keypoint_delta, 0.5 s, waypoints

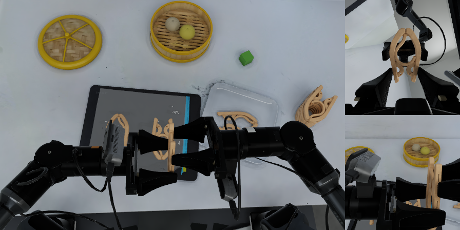R 37 548 140, -100 -1 -4, 4 -50 -86, 62. L 23 582 121, 100 3 4, -5 52 85, 81. Camera 901, 5 94 35, 100 -5 0

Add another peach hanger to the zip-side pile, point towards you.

R500500500500512521500487481 L501501501500491483499511516
